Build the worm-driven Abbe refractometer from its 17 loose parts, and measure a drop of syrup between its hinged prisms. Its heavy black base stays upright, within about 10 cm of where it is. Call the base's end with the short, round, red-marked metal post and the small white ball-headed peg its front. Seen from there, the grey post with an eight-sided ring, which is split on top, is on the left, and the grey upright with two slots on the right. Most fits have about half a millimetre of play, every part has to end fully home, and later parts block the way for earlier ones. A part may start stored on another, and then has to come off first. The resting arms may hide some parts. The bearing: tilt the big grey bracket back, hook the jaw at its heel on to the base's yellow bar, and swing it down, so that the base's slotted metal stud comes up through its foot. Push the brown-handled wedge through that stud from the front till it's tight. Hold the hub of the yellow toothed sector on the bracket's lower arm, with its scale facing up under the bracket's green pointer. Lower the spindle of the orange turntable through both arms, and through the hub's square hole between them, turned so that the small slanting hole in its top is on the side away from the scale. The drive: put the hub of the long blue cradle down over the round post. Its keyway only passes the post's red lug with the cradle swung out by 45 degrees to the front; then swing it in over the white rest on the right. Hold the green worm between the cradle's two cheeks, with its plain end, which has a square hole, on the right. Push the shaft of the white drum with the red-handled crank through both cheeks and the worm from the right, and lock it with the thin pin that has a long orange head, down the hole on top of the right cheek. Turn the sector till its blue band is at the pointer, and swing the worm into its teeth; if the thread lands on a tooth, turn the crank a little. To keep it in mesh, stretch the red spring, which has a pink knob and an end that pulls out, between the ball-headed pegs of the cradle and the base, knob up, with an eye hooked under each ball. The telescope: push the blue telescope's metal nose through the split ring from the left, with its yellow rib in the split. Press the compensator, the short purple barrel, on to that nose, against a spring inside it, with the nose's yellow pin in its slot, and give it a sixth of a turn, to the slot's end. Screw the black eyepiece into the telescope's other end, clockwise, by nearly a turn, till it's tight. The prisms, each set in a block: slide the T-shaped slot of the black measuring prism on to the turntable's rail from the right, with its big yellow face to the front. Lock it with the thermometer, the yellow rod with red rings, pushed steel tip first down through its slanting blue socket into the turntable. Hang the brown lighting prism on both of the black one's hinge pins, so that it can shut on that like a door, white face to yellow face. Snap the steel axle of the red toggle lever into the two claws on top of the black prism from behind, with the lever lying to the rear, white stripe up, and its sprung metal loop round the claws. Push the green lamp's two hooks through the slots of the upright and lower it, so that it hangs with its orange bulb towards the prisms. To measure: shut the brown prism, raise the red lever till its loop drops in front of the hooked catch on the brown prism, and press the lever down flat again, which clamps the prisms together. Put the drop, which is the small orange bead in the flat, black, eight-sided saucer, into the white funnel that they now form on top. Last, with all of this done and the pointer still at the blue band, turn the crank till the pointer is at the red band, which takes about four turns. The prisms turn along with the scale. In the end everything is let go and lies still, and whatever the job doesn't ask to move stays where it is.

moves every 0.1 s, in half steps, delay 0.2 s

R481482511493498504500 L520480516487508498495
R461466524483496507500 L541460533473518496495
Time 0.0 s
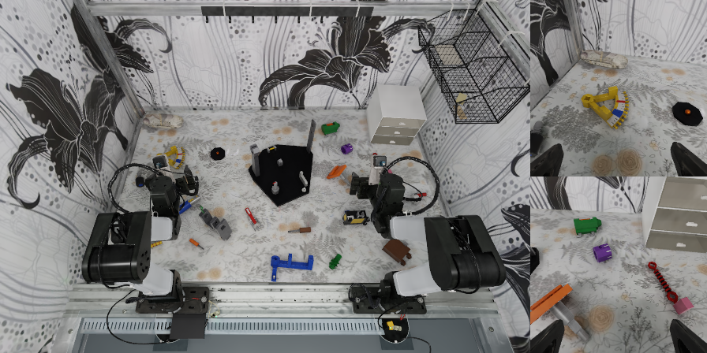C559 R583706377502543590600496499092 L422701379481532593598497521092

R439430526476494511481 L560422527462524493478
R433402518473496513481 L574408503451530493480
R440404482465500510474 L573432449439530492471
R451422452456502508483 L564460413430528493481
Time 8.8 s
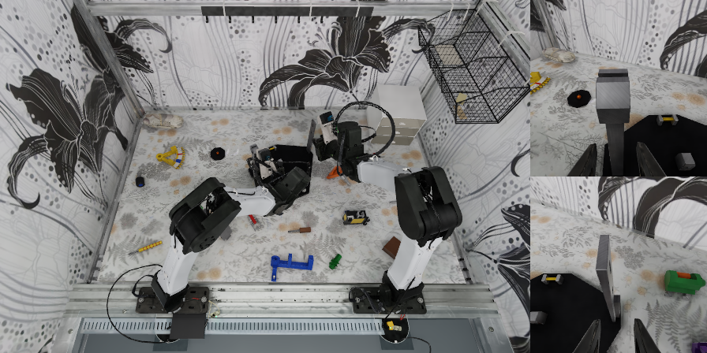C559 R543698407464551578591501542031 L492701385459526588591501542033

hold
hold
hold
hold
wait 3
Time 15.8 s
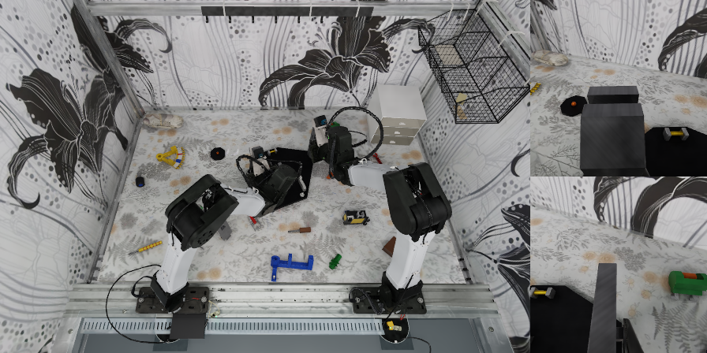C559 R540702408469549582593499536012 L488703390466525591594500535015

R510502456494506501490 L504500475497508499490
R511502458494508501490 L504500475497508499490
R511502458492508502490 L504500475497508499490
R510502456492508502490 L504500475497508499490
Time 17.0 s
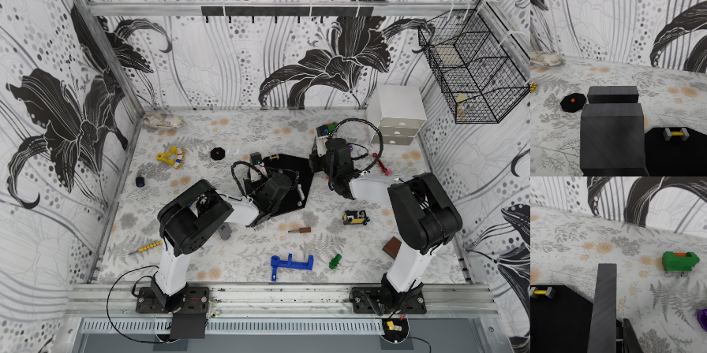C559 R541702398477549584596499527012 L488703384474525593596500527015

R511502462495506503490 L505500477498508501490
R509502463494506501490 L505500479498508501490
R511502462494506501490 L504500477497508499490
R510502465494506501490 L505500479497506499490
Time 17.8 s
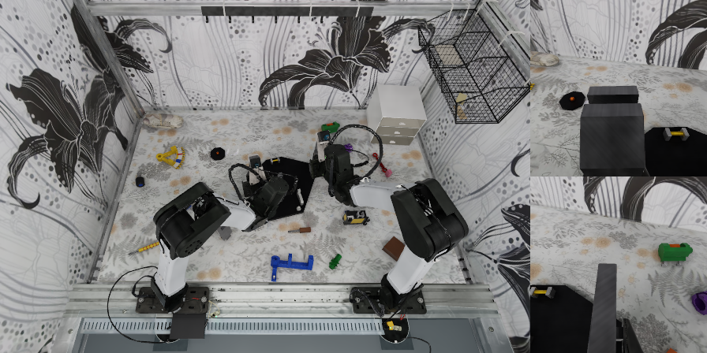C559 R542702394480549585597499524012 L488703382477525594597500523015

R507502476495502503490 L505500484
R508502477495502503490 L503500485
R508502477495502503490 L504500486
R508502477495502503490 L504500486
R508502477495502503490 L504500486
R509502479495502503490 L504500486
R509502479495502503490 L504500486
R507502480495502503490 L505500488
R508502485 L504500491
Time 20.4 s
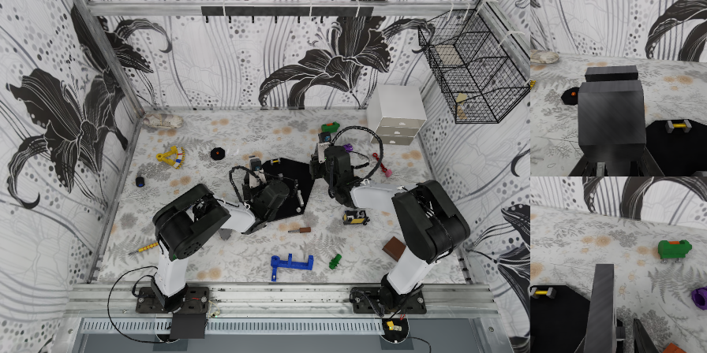C559 R542702392480550584597500523029 L489706379479527594598504521031

R508484477 L497472490506492494500
R508492477497496499500 L492476493507490496500
R509496475 L493476490507492496500
R507494476 L493476490507492496500
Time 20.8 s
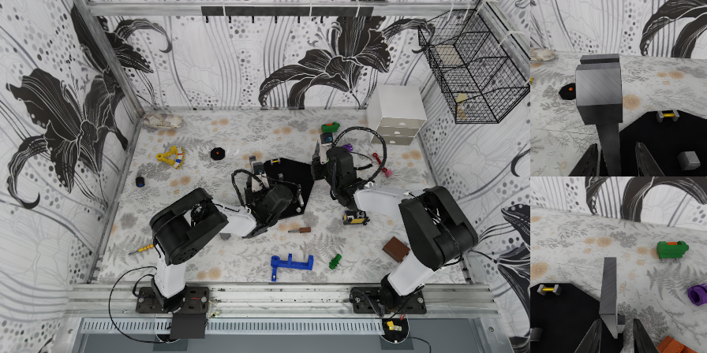C559 R543699390479549585597501523029 L491704375480528594598503520031

R505490477 L493474490506492494500
R505490477 L493472492506490494500
R503494480 L492476498507492496500
R501498486 L493478504507492496500
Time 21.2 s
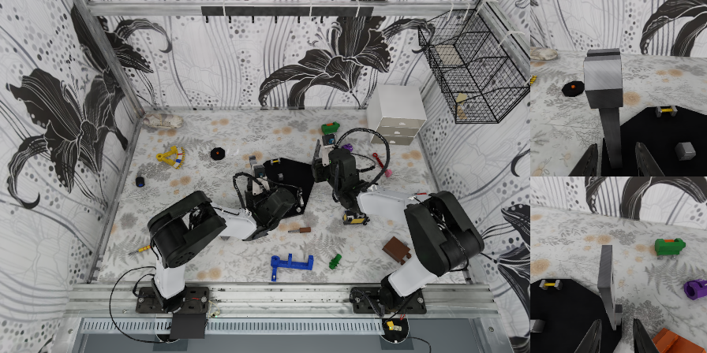C559 R544698387480550584597501523029 L491704372480529594598503520031

R499502489495496498500 L493478508507492496500
R499502489495496498500 L493478508507492496500
R500500491 L493478508509492495500
R498496492 L494476510508492493500
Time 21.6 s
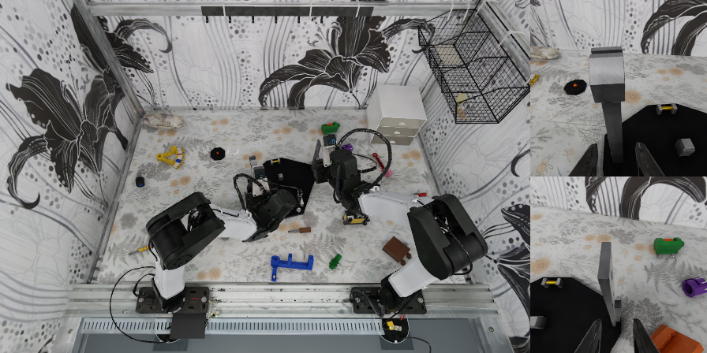C559 R544698386480551584597501523029 L491704371479529593598504520031

R497492495 L496476509508494493500
R497492495 L496476509508494493500
R497492495 L497476511508494493500
R497490495 L497476511509494495500
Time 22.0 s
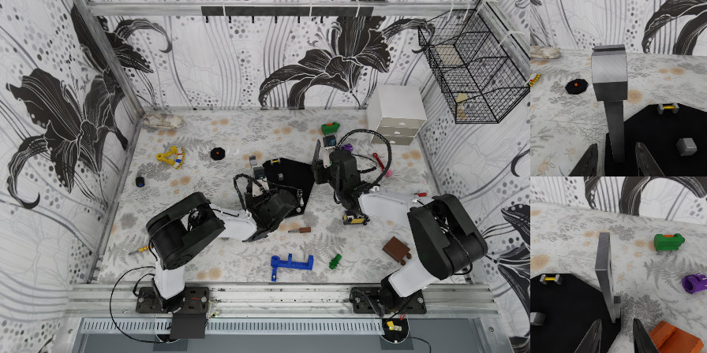C559 R544699386480552583597501523029 L490704371479529593598504521031

R497490495 L497476511509494495500
R497490495 L497476511508494493500
R495490496 L497476511508494493500
R495490496 L490474482508494493500
R496492497 L483470452508494493500
R498492496 L452460442495492498500
R498492496 L420452450482488501500
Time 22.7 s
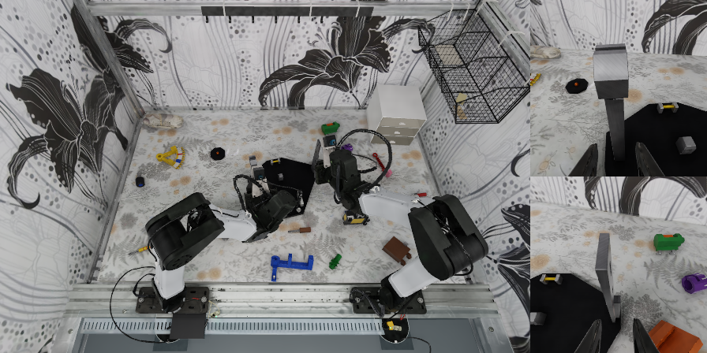C559 R544699386480552583597501523029 L490704368480529594598503520031

R498492496 L395462496461484503500
R496494497 L382484530439484506500
R496494497 L382514543422486504505
R497494499 L397524533416490496505
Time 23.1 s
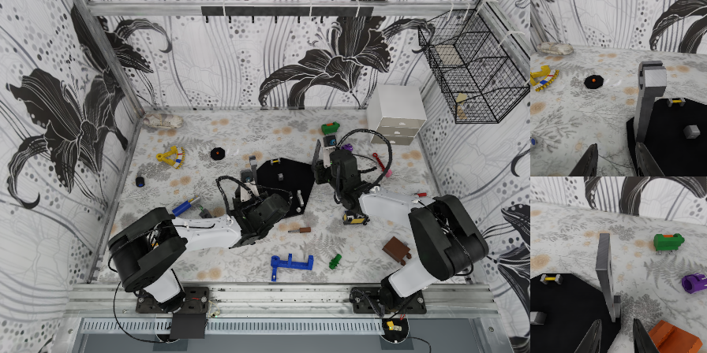C559 R544698386480552583597501523029 L477696364475541588597505525031

R499496498 L411532508414494485506
R499494498 L416534489415496478500
R499494498 L427534471418492470500
R499494498 L437536459421490463500
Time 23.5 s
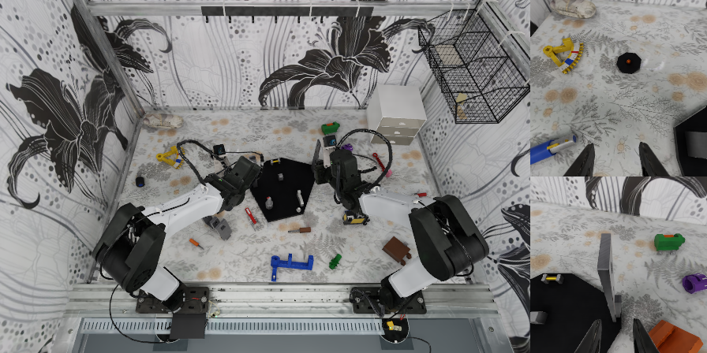C559 R544698386480552583597501523029 L459698370470573562594510533039

R499496498 L452534449425486459505
L460530440429480454505
L473520437434476449505
L482512437437470448500
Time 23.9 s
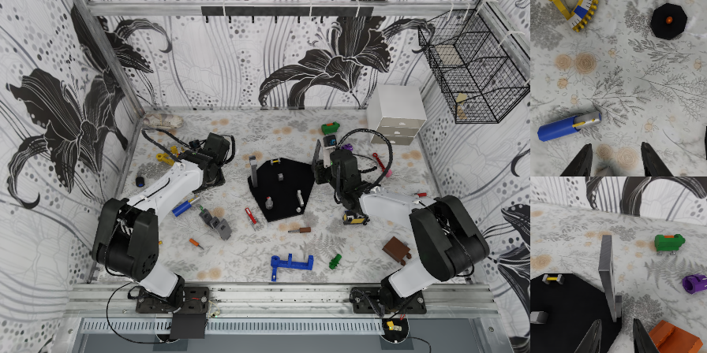C559 R544698386479552583597501523029 L448703365482594529591506540043

L492506439441466446500
L499502439444462446500
L507498442445458448500
L512496446445454450500
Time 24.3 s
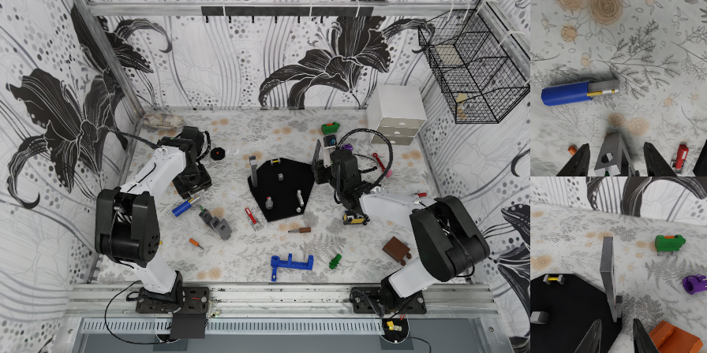C559 R544698386479551583597501524029 L443705356503600499583498555045

L522506452451456456500
L529514457457458462500
L532520467470470473500
L529526470479480482500
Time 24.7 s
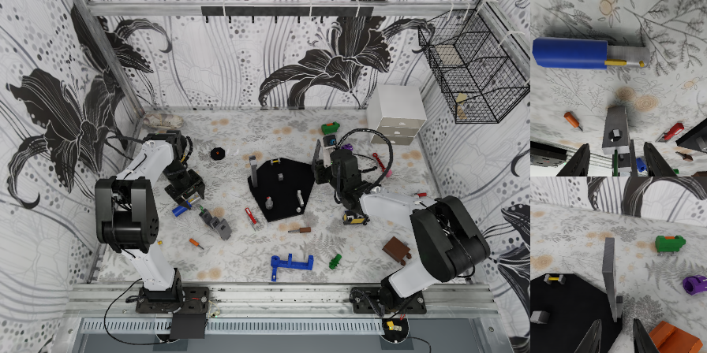C559 R544698385479551583597501524029 L445707349526594479570497571045

L523524479485486490500
L516522491492490493500
L510514501497492495500
L507508505497494495500
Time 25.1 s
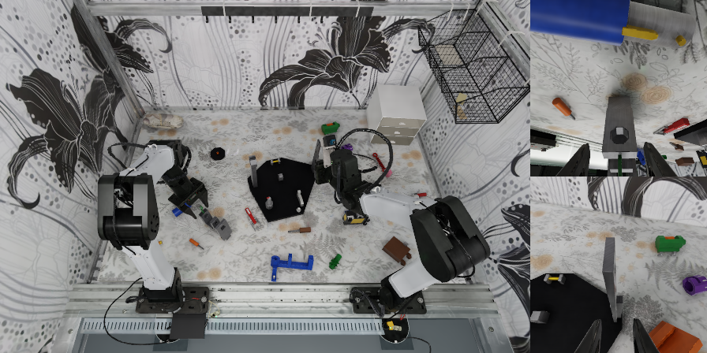C559 R544698385479551583597501524029 L448711344533590472565500576045

L503504505497494495500
L503502505496494497500
L502502504496496497500
L501502502496496497500
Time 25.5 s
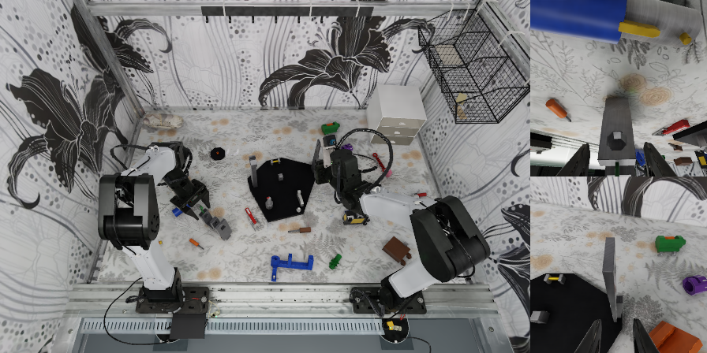C559 R544698385479551583597501524029 L449712344534590473564499577045

L499502503496496497500
L499502503496496497500
L501502502496496497500
L501502502496496497500
L501502502496496497500
L501502502495496496500
L500502500495496496500
L500502500496496497500
L498500501496496497500
L498500501496496497500
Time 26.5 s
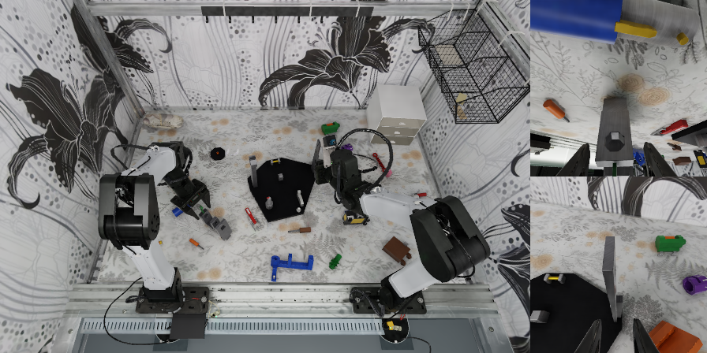C559 R544698385479551583597501524029 L449712344534590473564498577045

L498500501496496497500
hold
hold
hold
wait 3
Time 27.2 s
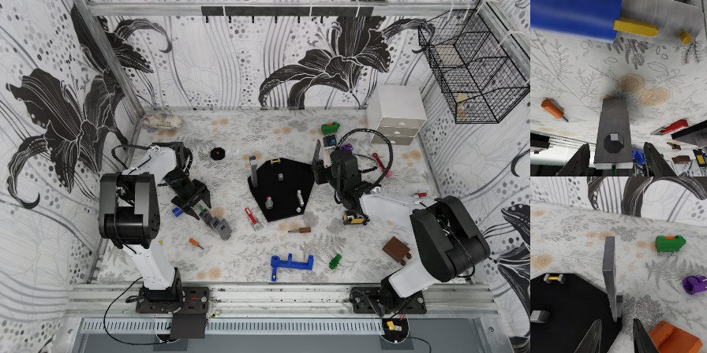C559 R544698385479551583597501524029 L450712344535590472564499577045

hold
hold
hold
hold
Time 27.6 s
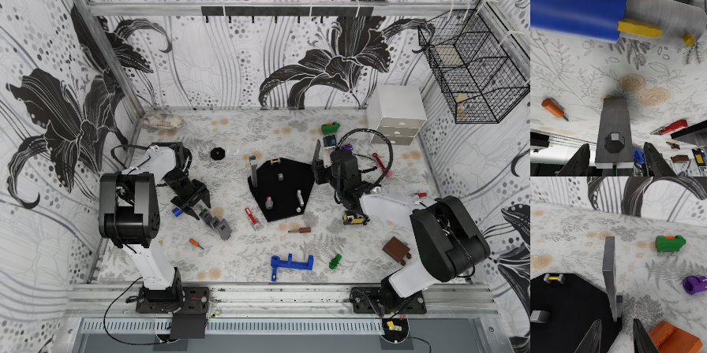C559 R544698385479551583597501524029 L449712344535589472563499578045

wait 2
L504514495
L507524492
L510532490
L512534489
L512532493
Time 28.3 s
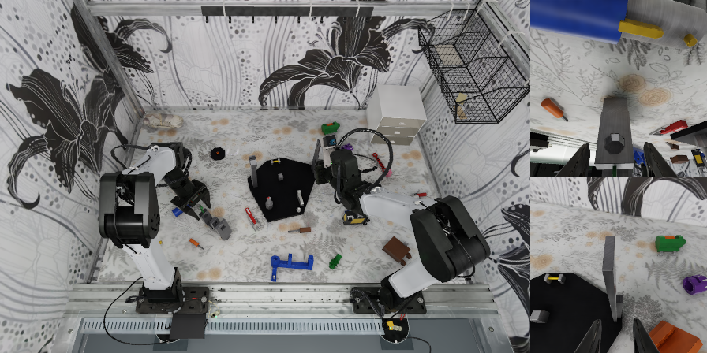C559 R544698385479551583597501524029 L449713343536589472562500578045

L513530495503500501500
L511526496
L511526496
L511526496
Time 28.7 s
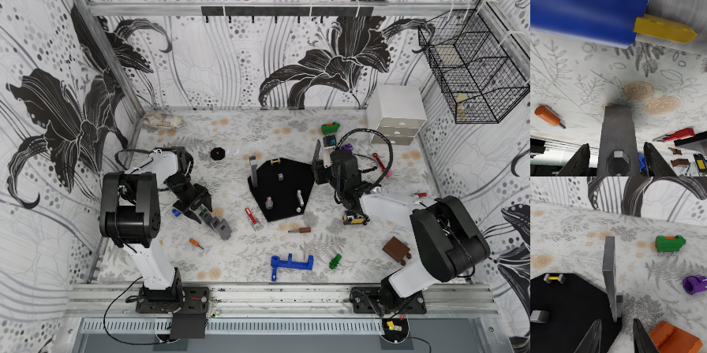C559 R544698385479551583597501524029 L451717342536589472562500579045

L511524494
L509518495
L508514493
L508512493
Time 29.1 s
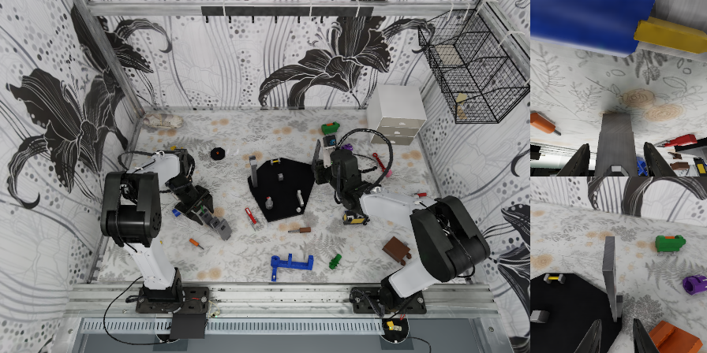C559 R544698385479551583597501524029 L451719342536589473561500579045

L508512493
L508512493
L508512493
L506512494
L502508495
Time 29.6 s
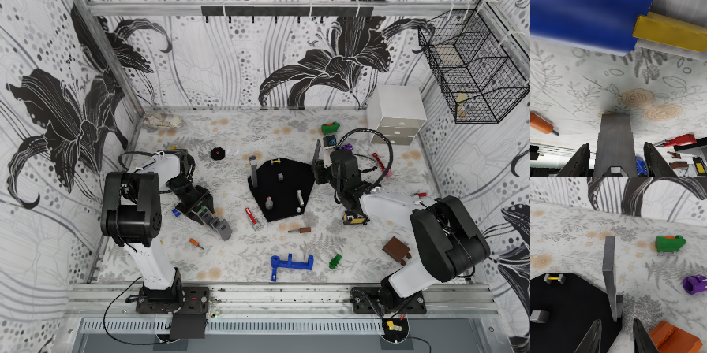C559 R544698385479551583597501524029 L452719342536589473561499579045

L497504499
L496502500
L496500500
L496500500
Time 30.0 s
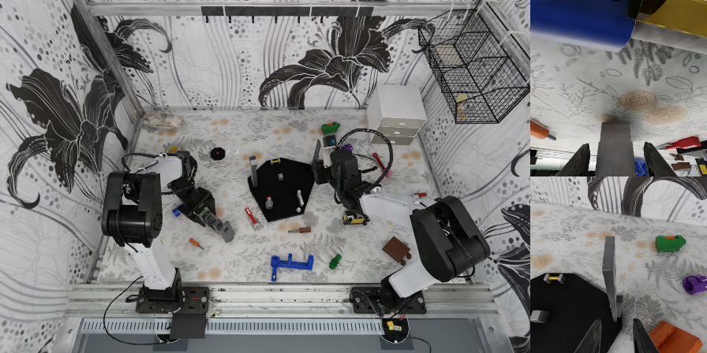C559 R544698385479551583597501524029 L453720342536589473562499579045

L495500498
L495500498
L495500498
L495500498
L496500497
L496500497
L496498497498502501460
L496500497498502501460
L497498499498502501471
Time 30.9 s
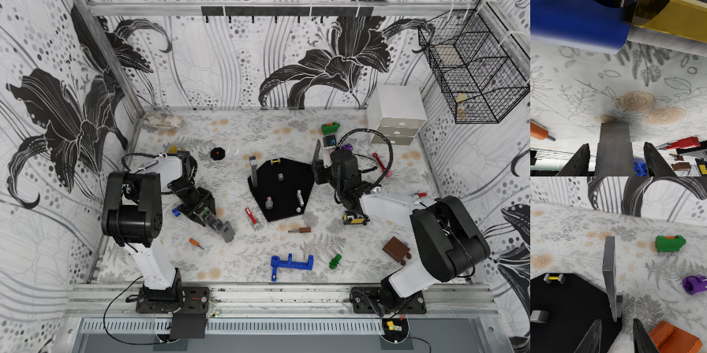C559 R544698385479551583597501524029 L453720342536589473562499579029

L497500499498500501470
L497500499498500501470
L497498499
L497498499
L497500499
L497500499
L496498500
L497498499
L497498499
L497498499
L497500499
L497500499
L497498499
L497500499
L497500499
L497498499
L495490498
L495482498
L495474498
L495466498
L497466499
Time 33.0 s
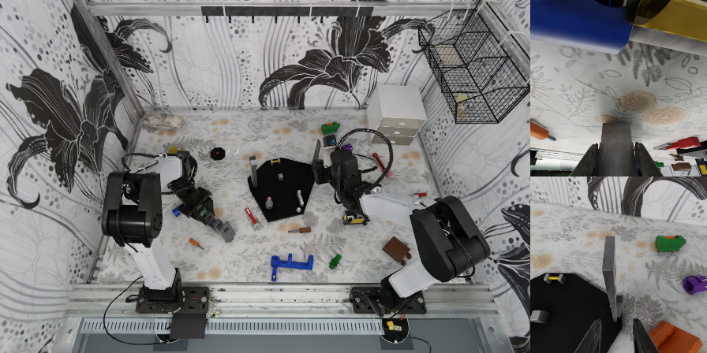C559 R544698385479551583597501524029 L452720341536589473562499579030

L500468500
L502470499
L504470498
L504470500
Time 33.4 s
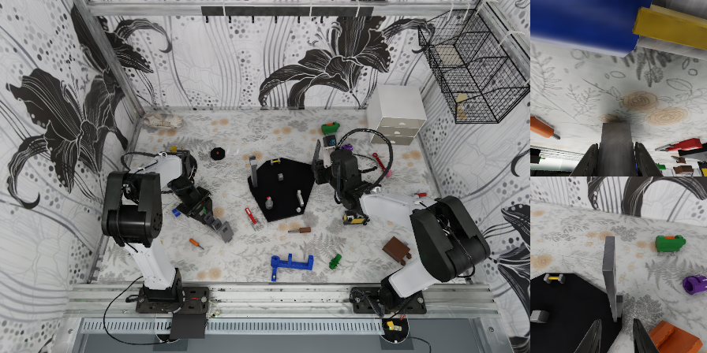C559 R544698385479551583597501524029 L452720342534590472562501578030

L504470500
L504470500
L504470500
L504470500
L504470500
L504470500
L504474500
L506480499
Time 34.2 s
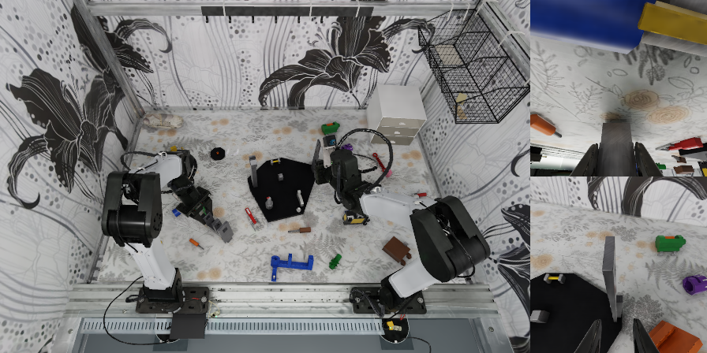C559 R544698385479551583597501524029 L452719342533590472562501578030

L506486499
L504492500
L505492502
L505492502
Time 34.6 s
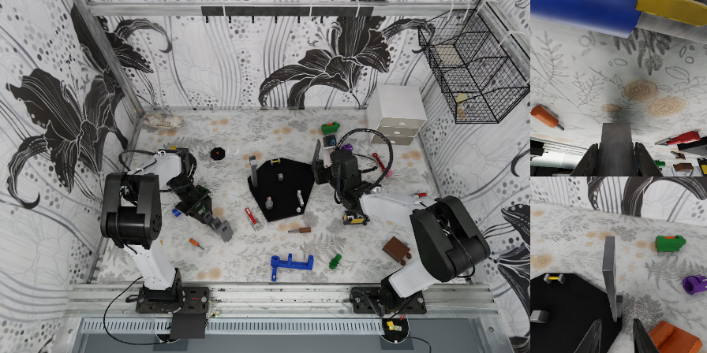C559 R544698385479551583597501524029 L452717341533590471562502578030

L505492502
L505492502
L506492503
L506492503
L505494504
L504494503
L505494502
R516492496491506505500 L505464504
R531484490481510508500 L505434509
R544492501462516518500 L506398528511500496490
R552500520449522528500 L509380541519502497490
R547514524439522535500 L508378557529504498490
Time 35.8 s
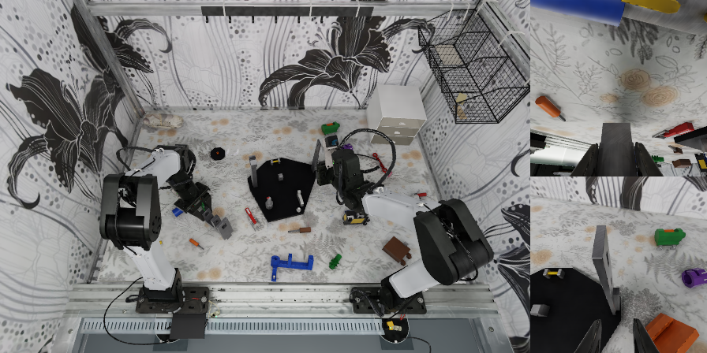C559 R548697384480557580598505521029 L452709344534591474563499578030

R536540512429520541500 L509386566535506501490
R524558494422514545500 L507396576541508505490
R515554485420514550500 L507400585547510511490
R502534483425512555500 L512402594554514516490
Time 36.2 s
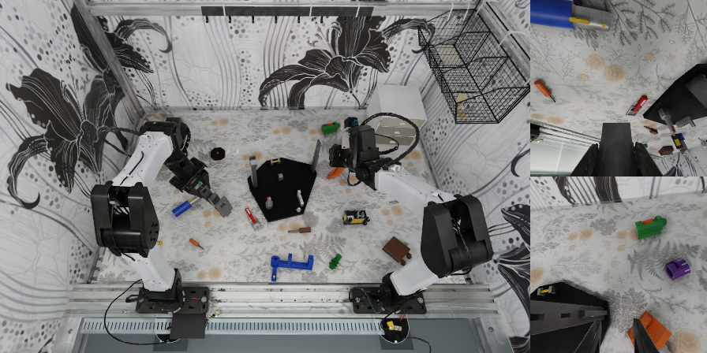C559 R557695392478571567596526504029 L453690356534594491564484575030

R493520483430510559500 L517404602559514520490
R484508484431506562500 L525410609562516526490
R477500483433504566500 L531414620564514529490
R467490486435502569500 L545424628566514533490
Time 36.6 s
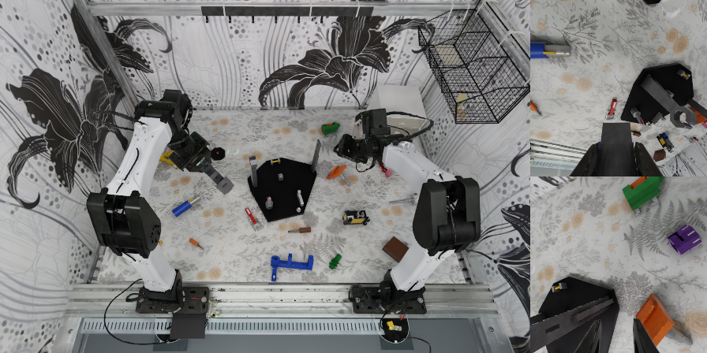C559 R560696394462580546586549486029 L457673368527595514571470564030

R458480489439500572500 L557434635566514537490
R448480496446494573500 L576446636565512540490
R443482504451490572500 L591450635568510541490
R444500501461490558500 L605468623564508543490
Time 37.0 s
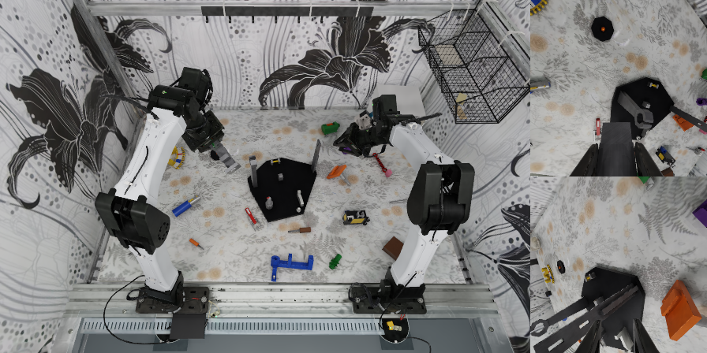C559 R557692397438573529567568471029 L467663380515593534583469547030

R447512499471490543500 L613480612564506543490
R459518495479494528500 L614496597559504541490
R470516503487496518500 L612506585558502539490
R475510504491496512500 L605532568547500536490
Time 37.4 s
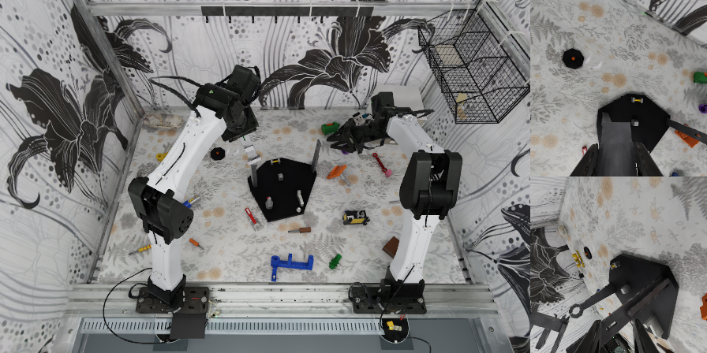C559 R551694399423561518552577463029 L486662388502586551593480531030

R480508504493496508500 L594538560545498532490
R484506504495496507500 L576526556545496524490
R487508500495496507500 L564518554546494518490
R487510500494498506500 L546518550542492511490
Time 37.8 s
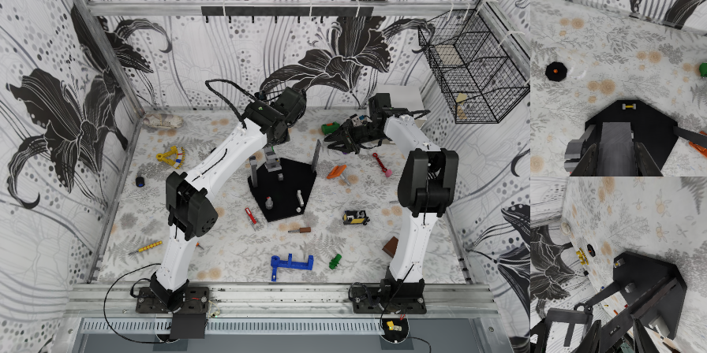C559 R550694399421559517550578462029 L503675389490581557598497521030

R487510500494498506500 L531530549537490509490
R487510500494498506500 L520534549532490505490
R487512498494496506500 L515528549530490502490
R487512498494496506500 L514518547530490497490
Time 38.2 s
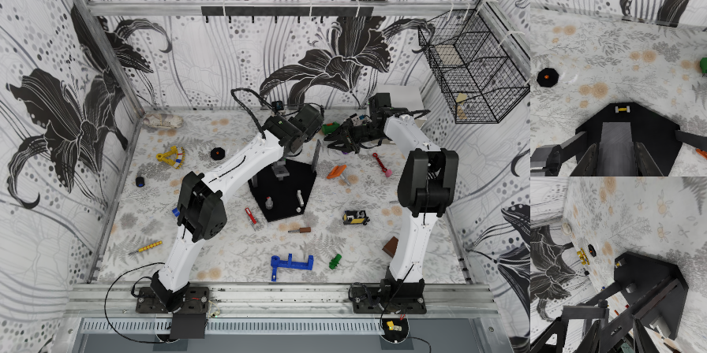C559 R550693400421559517550578462029 L508682389485577562598503519030

R487512498494496506500 L514506547531490494490
R487512498494496506500 L513494545531492494490
R487512498494496506500 L512484543531492494490
R487512498494496506500 L511476542530492493490
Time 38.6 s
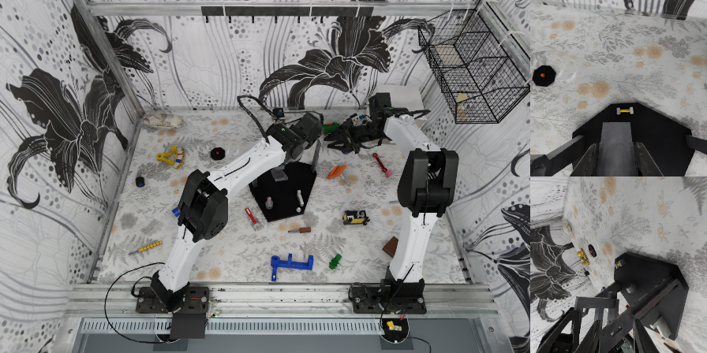C559 R550693400421559517550578462029 L508688390484577562598505520030

R488510500494496506500 L511472542528492494490
R492504498495498503500 L510470540528492494490
R496498497 L508470539529492495490
R498496496 L509470538529492495490
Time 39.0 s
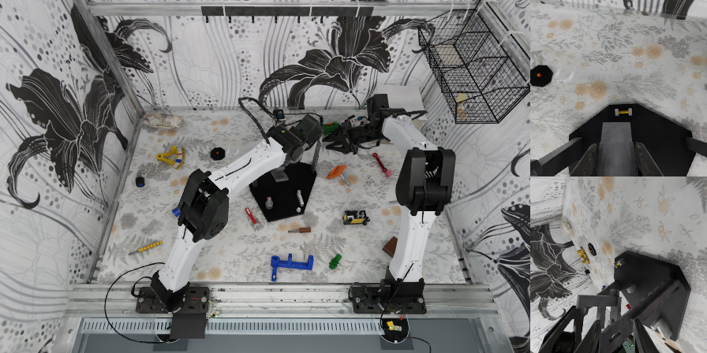C559 R548695400420558515549578461029 L508689390484576563598504520030

R498496496 L509470538529492495490
R498496496 L507470537528492496490
R498496496 L507470537528490496490
R499496498 L507470537528492496490
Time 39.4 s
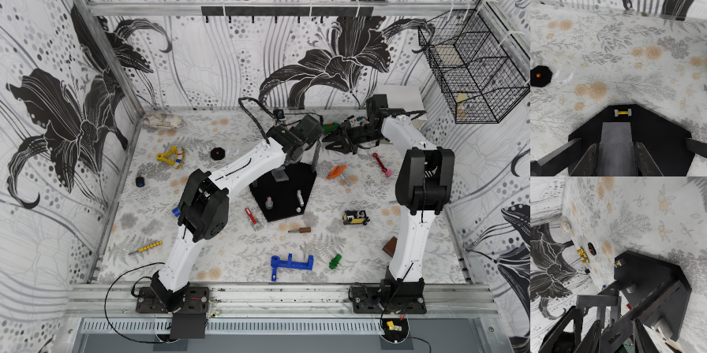C559 R548695400420558515549578461029 L508689390484576563598504520030

R501496497 L507470537528492496490
R499496498 L508470536527492495490
L508470536527492495490
R499496498 L508470536527492495490
R500500500 L500500500500500500490
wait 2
L507492512507498496490
L508490514510498497490
L503496505504500498490
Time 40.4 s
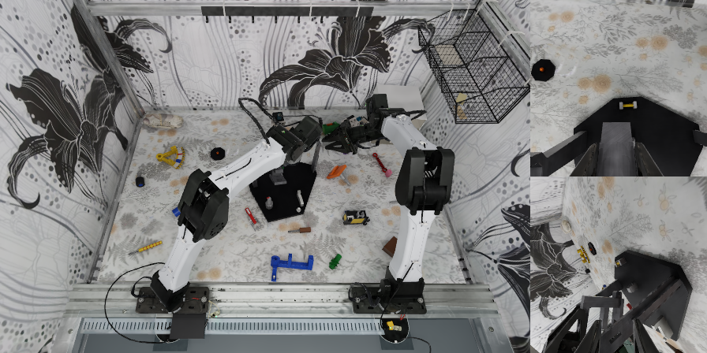C559 R548695400420558515549578461029 L507690388483579559598507519030

L501498502500500500490
L502498504
L502494508
L507492512508498498490
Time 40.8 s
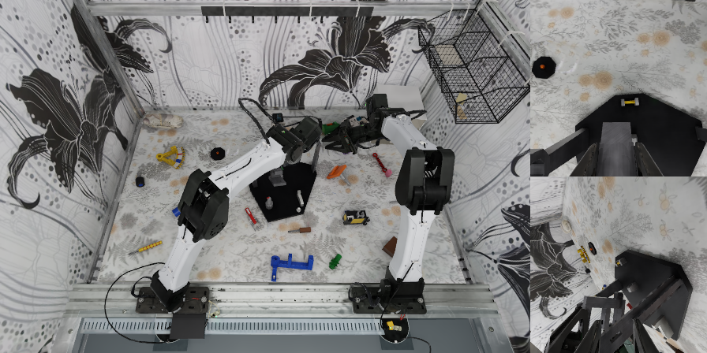C559 R548695400420558514549578460029 L506691386482581556598509518030

L509490516510498497490
L509488516511498496490
L508488519511498496490
L508488519511498496490
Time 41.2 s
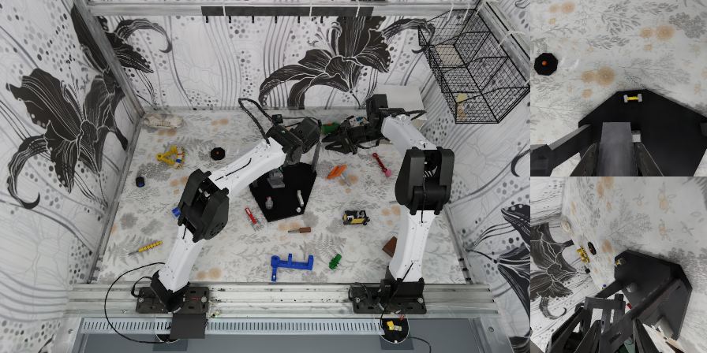C559 R548695400420558514549578460029 L506692386482581555598509518030

L508488519511498496490
L510488518511498496490
L510488518511498496490
L508490519511498496490
L507488517510498497490
L507490517510498497490
L506490515510498497490
L506490515510498497490
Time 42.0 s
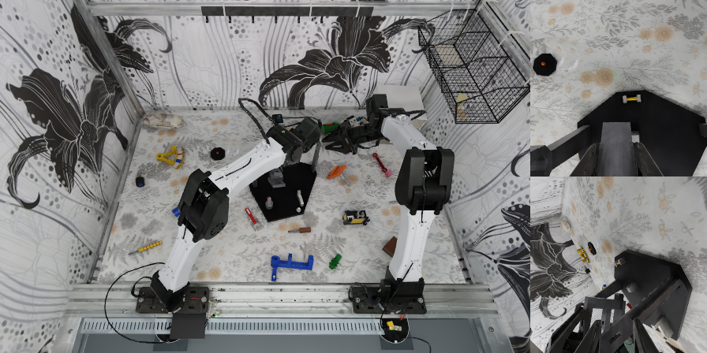C559 R548695400420558514549578460029 L506691386482581556598509518030

L511482524516496496490
L514476534524496494490
L516468542529494491490
L515464549535492493490
L513462550535490493490
L511462549536490494490
L509468541529492495490
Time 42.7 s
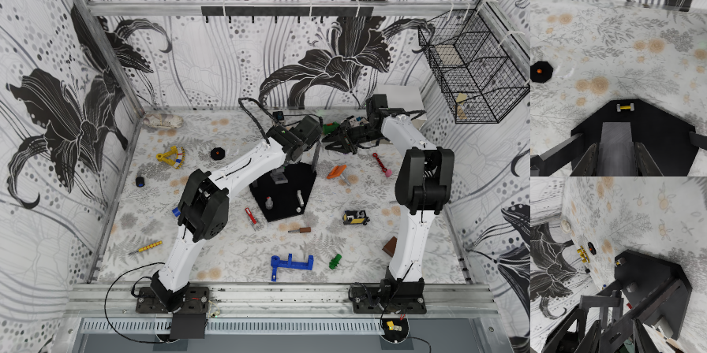C559 R548695400420558514549578460029 L508689390484577562598504520030

L507476533523492497490
L504482525519494497490
L504484520515494499490
L504486520515494499490
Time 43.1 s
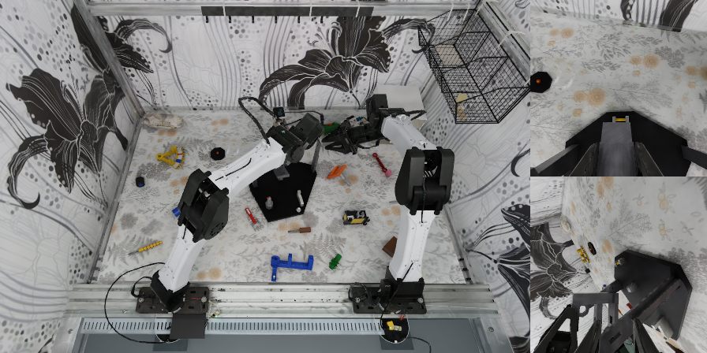C559 R548695400420558514549578460029 L509687392484573566598502521030

L503486519515494499490
L503486519515496499490
L503486519515496499490
L503486519515496499490
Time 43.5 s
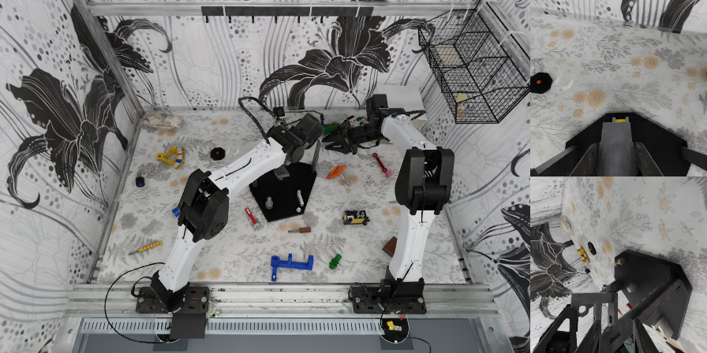C559 R548695400420558514549578460029 L509687393484573567598502521030

L503488519515494499490
L502486517513496500490
L502486517513496500490
L502488517513496500490
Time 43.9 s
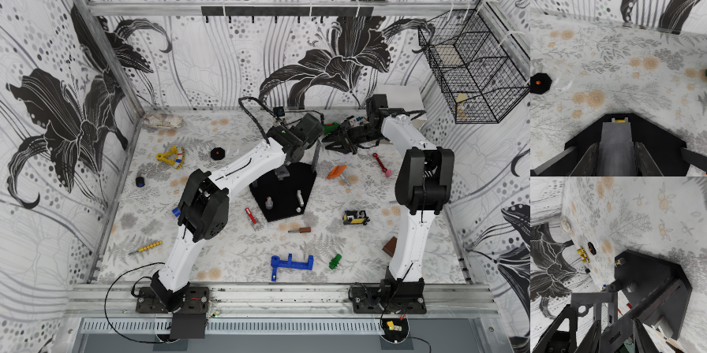C559 R548695400420558514549578460029 L509687393484572567598501521030

L502488517513496500490
L502488517513496500490
L502488517513496500490
L502488517512496498490
L503490514511496499490
L503492510509496500490
L502494508506498499490
L502496508506498499490
